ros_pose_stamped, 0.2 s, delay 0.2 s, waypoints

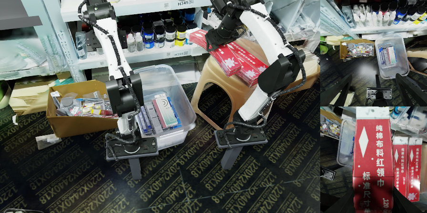R 254 -132 593, 30 13 -95, 42 -91 0, 56. L 274 277 612, 48 2 -88, 2 -100 -1, 94. Camera -499 177 1250, 59 -7 -80, -12 -99 0
right_pose: {position: {x: 0.2536, y: -0.1316, z: 0.5929}, orientation: {x: -0.963, y: -0.212, z: -0.162, w: 0.034}}
right_gripper: {position: 0.0565}
left_pose: {position: {x: 0.2739, y: 0.2774, z: 0.6118}, orientation: {x: -0.969, y: -0.010, z: -0.245, w: 0.006}}
left_gripper: {position: 0.0940}

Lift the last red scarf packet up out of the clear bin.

right_pose: {position: {x: 0.2699, y: -0.1884, z: 0.5925}, orientation: {x: -0.959, y: -0.228, z: -0.163, w: 0.040}}
right_gripper: {position: 0.0500}
